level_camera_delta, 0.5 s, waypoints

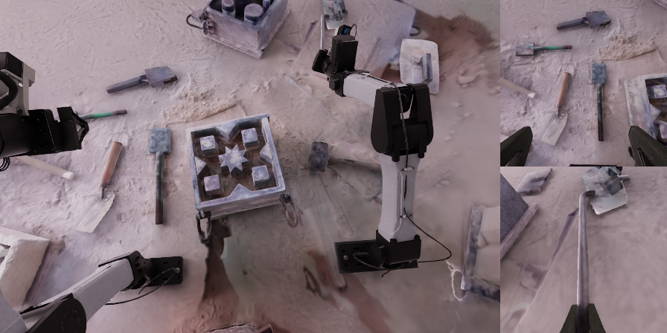R 253 750 617, -5 57 82, 96 26 -12, 11. L -348 425 194, -4 87 49, 99 -1 10, 92. Camera 773, 0 96 28, 100 0 0

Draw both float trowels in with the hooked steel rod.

R547495487500508499489 L500500500500500500500
